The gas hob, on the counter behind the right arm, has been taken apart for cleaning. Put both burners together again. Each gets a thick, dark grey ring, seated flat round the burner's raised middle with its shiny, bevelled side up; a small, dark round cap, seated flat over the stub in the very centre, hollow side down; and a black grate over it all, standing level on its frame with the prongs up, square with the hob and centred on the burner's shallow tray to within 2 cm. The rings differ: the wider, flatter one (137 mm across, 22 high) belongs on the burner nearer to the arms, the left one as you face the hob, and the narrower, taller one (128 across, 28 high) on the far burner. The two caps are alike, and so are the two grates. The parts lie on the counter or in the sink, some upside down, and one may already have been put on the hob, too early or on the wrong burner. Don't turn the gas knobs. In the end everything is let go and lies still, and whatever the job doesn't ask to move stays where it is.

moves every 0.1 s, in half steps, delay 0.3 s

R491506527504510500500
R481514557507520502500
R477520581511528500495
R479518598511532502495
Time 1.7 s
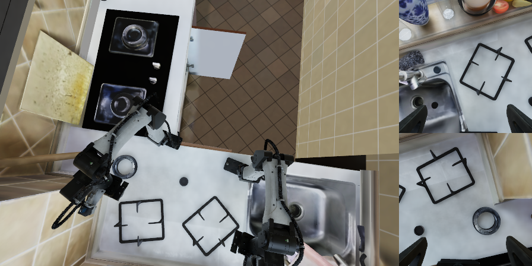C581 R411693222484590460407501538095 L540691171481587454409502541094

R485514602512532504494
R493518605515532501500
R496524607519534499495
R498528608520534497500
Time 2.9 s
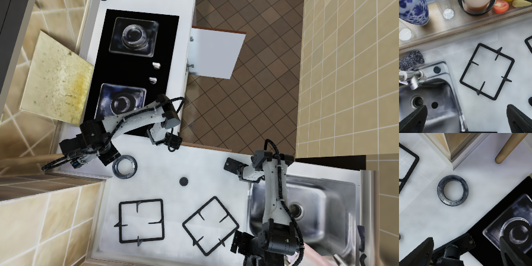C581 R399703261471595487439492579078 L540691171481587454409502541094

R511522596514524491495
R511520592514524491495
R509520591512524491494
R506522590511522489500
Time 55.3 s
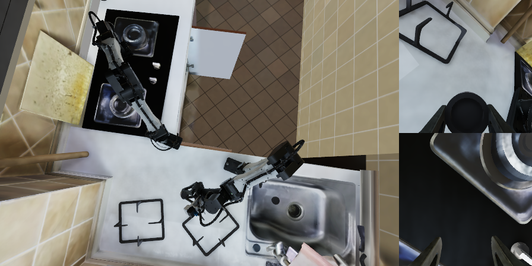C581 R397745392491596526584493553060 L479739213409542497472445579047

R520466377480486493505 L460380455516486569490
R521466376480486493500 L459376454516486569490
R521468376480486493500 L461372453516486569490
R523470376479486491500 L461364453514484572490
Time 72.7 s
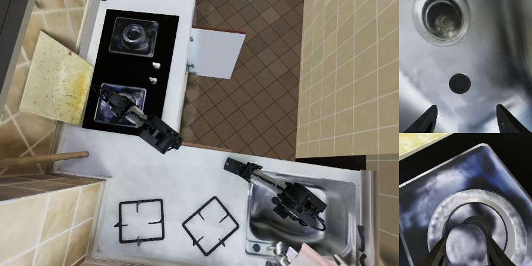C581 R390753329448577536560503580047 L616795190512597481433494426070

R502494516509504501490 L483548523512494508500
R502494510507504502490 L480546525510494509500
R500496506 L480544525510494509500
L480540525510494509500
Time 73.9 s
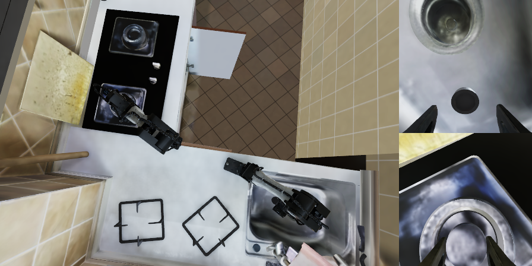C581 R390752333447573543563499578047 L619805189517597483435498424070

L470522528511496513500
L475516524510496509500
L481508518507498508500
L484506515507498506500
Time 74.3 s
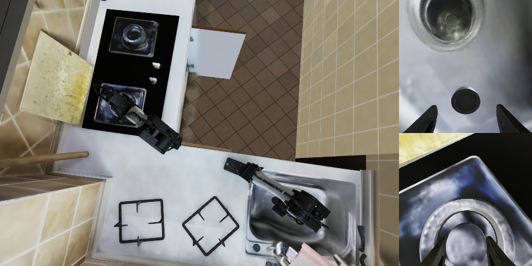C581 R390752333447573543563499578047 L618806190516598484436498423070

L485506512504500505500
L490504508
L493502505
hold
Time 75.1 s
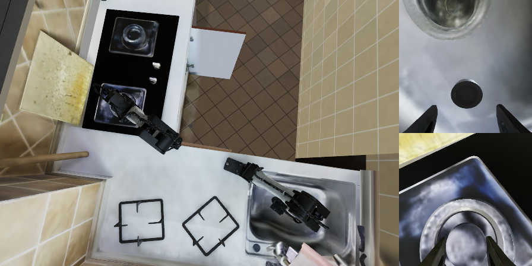C581 R390752333447573543563499578047 L616808193513598488437499422070

R504516499495500493490 L500534500
R504518499495500493490 L508522493
R504520499495500493490 L520512484493500492500
R504520499495500493490 L524508480492500490500
R502518499495500493490 L524512480493500492500
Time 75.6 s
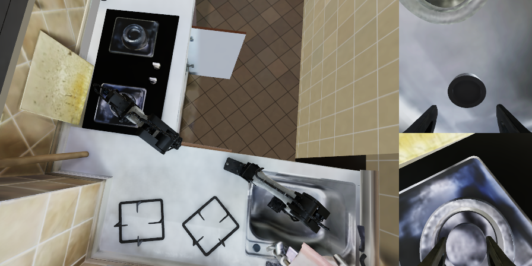C581 R390752333447573543563499578047 L612813195508599492437499422070

R502518499496500495490 L523514481493500492500
R502518499496500495490 L526512477492500490500
R500518500498500494490 L529510476490500491500
R500516500 L532504473489500489500
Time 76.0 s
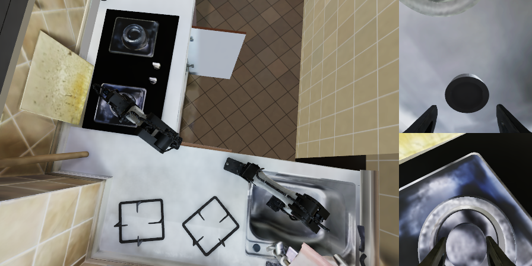C581 R390753333449574542563499578047 L612815196508599492437499422070

R500514500 L532498473490500491500
R501510502 L531494473492500490500
R501508502 L529494476492500490500
R501508502 L526494477493500492500
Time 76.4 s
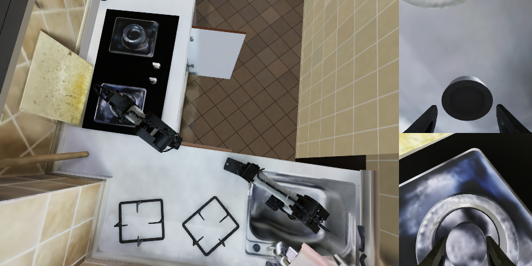C581 R390754332450576542563499578047 L611818196508599492437499422070

R499508503 L526494479493500492500
R499504503 L523496481493500492500
L517496487493500494500
L506498493
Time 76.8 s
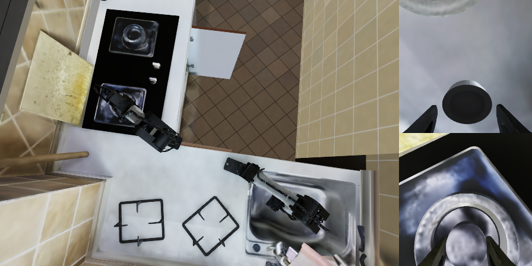C581 R390755332450576542563498578047 L613818195509599491437499422070

hold
hold
hold
hold
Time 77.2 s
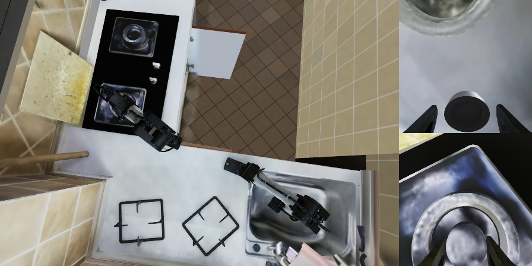C581 R390756333451577542563498578047 L615817193512599488437499422070

hold
hold
L497500503
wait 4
R500506500497500499490 L499500503503502501460
R501512502 L499500503501502502460
R501516502497500497490 L500500500500500500460
R501518502496502495490 L500500500500500500460
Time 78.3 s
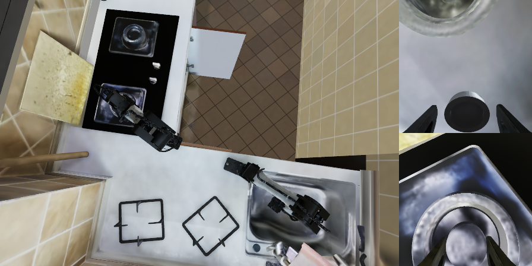C581 R390756333451576542563498578047 L615817193513599488437499422060

R501514502 L500500500502502499460
R501510502 L500500500500500500460
R503506501
R504506500
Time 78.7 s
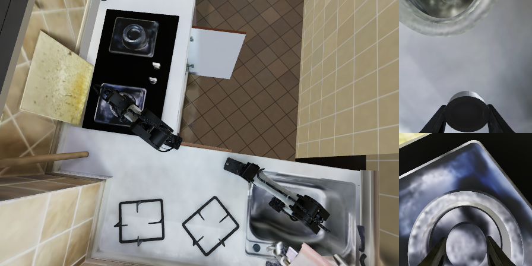C581 R390758333452578541563498578047 L615817193512599488437499422047

R504506499
R504506499
R504506499
R504506499
R504506499
R504506499
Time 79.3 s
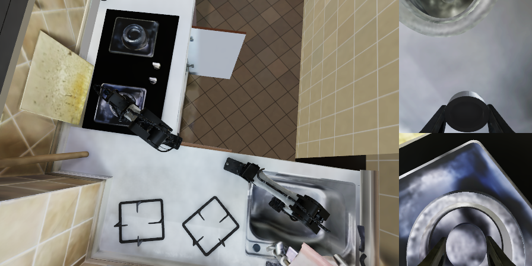C581 R390758333452578541563498577047 L615817193512599488437499422047

R504504499499500498514
R504504499499500498512
R504504499499500498510
R506504498
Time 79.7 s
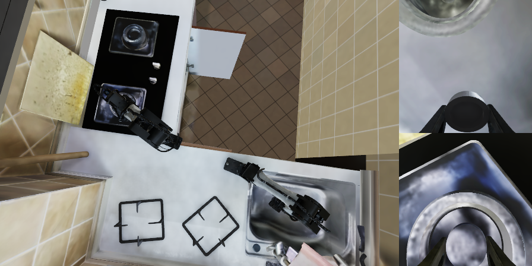C581 R390758333452578541564498577047 L615817193512599488437499422047

R506504498
R504504499
R506464498 L500462500
R506424498 L498422501
R510406477495496491505 L493384494495508498490
R513404456495492487505 L492362484488516496490
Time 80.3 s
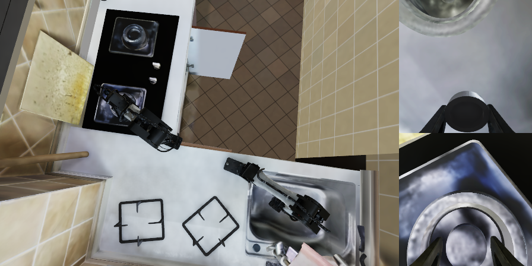C581 R390758333452578541564498577058 L615817193512599488437499422047

R528442432489490476507 L480376480481526496490
R543478415482490468500 L459398481477534500490
R545494432482494470500 L453434488482532505490
R547488433486496473500 L448440481477536502490
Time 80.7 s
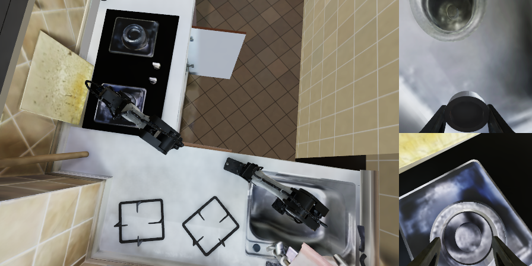C581 R389744331452578540561497579063 L616801192516597484435498424047

R545480427488494475500 L450434470471540496490
R545472416486490475506 L447424462465544492490
R546470414484490474506 L450418453459548488490
R552474416484492474506 L450422448458550486490
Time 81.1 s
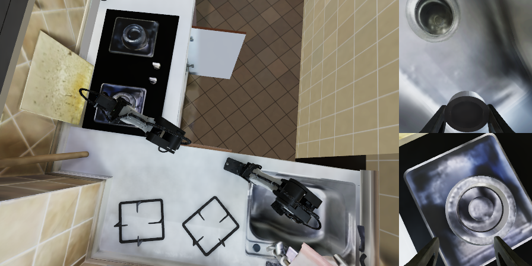C581 R393744320463588531555494583066 L609791192512596475425492435047

R555476415481492473500 L447426450458550484490
R557476414481492473500 L445424446455550483490
R557474414481494473500 L448418443452550482490
R556474412479492474505 L449414440449548479490
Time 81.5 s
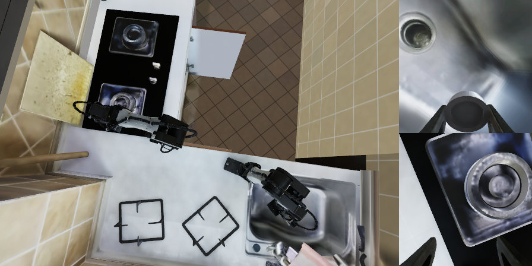C581 R397741306472594522546493588073 L601782188510590459413488452047

R558476411479494472505 L449412438447548478490
R560480411475494469506 L441412441447548478490
R561482408475494467500 L442410443447548479490
R563482407474492465500 L438408444447548479490
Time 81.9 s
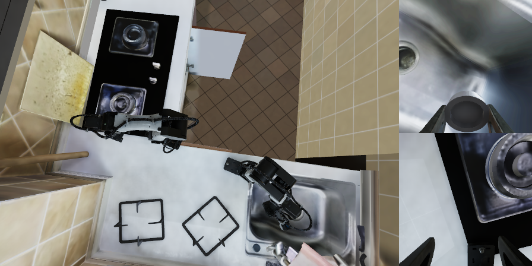C581 R401738293481597514537494593077 L593773184505582443404487474047

R563480407474492465500 L436408445445548480490
R563478407474492465505 L431408449445550480490
R566476409476494464505 L430408452445550480490
R568476410478494464505 L429406454445550478490
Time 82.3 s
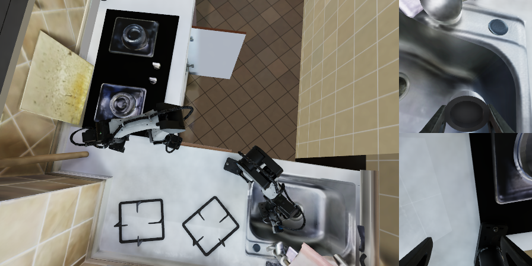C581 R407737279493600505528497596081 L583765178497570428400491496047

R569476412479494463500 L428406457445550478490
R570474414479494463505 L427406459445550478490
R570472414481494462500 L426406464445550478490
R571472415481494462500 L425408466445550478490
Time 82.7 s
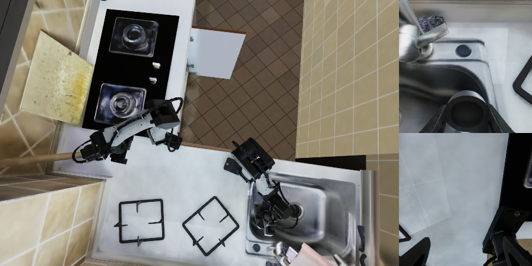C581 R412735265505600497519502598087 L573757173485556419402499518047

R571472415482494460500 L423408472445550478490
R571470417482494460500 L422408476443550479490
R569468418483494461500 L422408480442550477490
R569466418483492461500 L420410486442550477490
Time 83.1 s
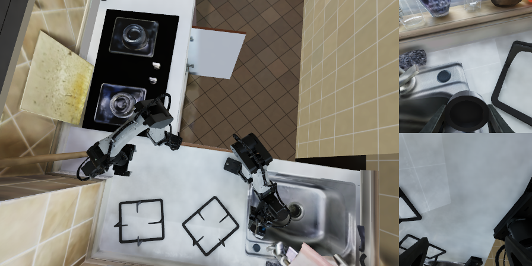C581 R418734253517598491512507599091 L563750170472545415407508535047

R569466418483492461500 L419412490442550477490
R567466417485492461500 L417418495442548477490
R567466417485490461500 L417424502443548479490
R564464416483490461500 L417428506443546479490
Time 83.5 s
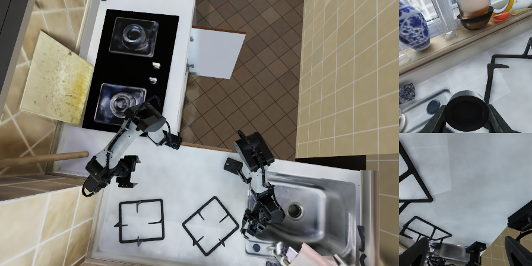C581 R426733238532594486504513599091 L551741166453531417420524554047

R564462416482488460500 L418428510440546478490
R564460416481488460500 L417430517438544479490
R565458413480488458500 L416432521438544479490
R572458419482488460500 L417436525437542481490
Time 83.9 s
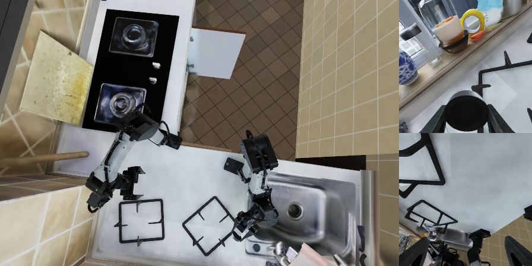C581 R433731225545588486498517599091 L538735166438521425436541565047

R577456421482490460500 L419436529437542481490
R589454447485494467500 L420440532436540484490
R597452467489498472500 L420438537434538484490
R573458485493502477500 L422442538435538486490
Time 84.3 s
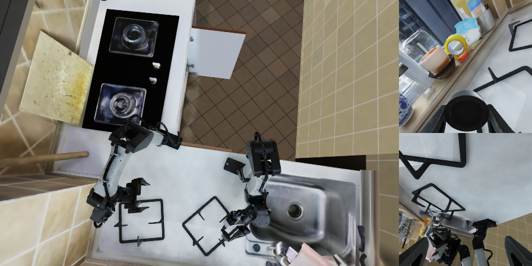C581 R441729212558580485492524597091 L525731169424513436454559567047

R547462493493504481500 L425442539434536489490
R526466501494506483500 L427442539432534490490
R519468504494504485500 L425440539431534492490
R519470506494504485500 L427438539430532495490
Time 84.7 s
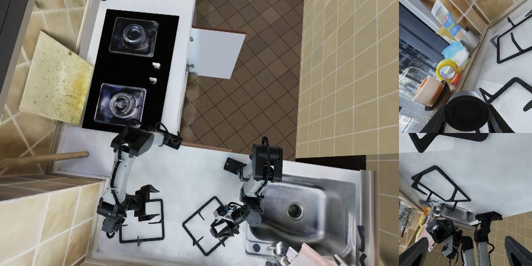C581 R452727206564575486489527596091 L511727174413508451473575560047

R519470506495504487500 L430436535428530497490
R517474506496502489500 L431436533427528500490
R513482506498502490500 L431438533426528502490
R508494505502500493500 L430440535427526504490
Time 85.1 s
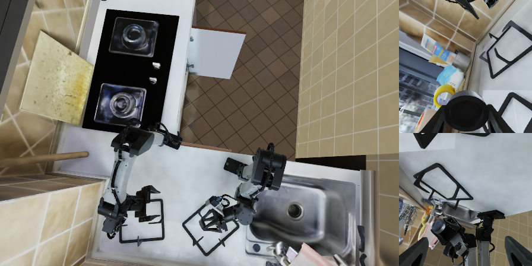C581 R453726205566574484491528595091 L499726182405505468489588547047

R505502507504500494500 L431442537427526506490
R502502506 L431444539428526508490
R500504506 L433448536430524512490
R500504506 L437452537434522512490
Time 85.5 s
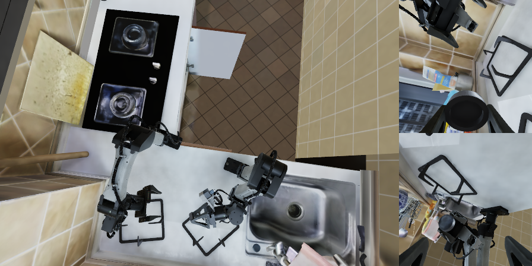C581 R454723205568570481493532595091 L487723190401503486499597525047

R500504504 L444454534439518515490
R500504504 L454452526446514516490
L470454511459508516490
L473456508463506516490
